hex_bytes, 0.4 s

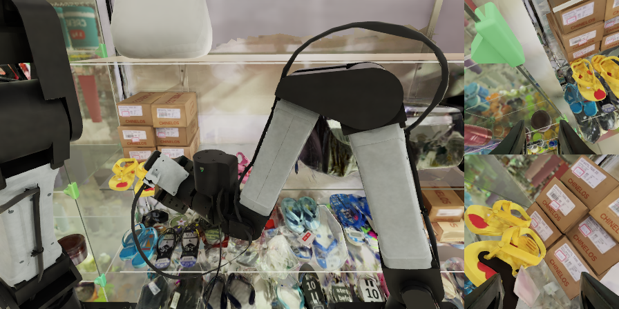R -151 270 501, -68 1 74, 53 -69 49, 56. L -380 49 450, 3 59 81, 93 28 -24, 25. Camera 336, 0 41 91, 100 1 0

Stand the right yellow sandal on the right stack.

82C67F7E77F17F44746F08057FA7ED8147F0805C1D
